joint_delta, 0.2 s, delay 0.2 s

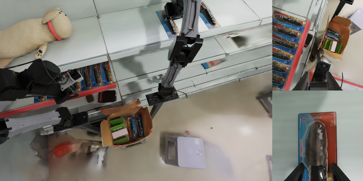R joints -24 96 119 -90 -14 -19, 333 -400 323, 44 7 -89, -1 -100 -9, 49. L joints -69 49 75 -90 1 1, 55 162 271, 15 -40 -90, -94 -34 0, 30. Camera -233 -52 816, 37 -10 -92, -27 -96 0

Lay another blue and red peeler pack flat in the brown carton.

R500501501498501500458 L500500500500500500499
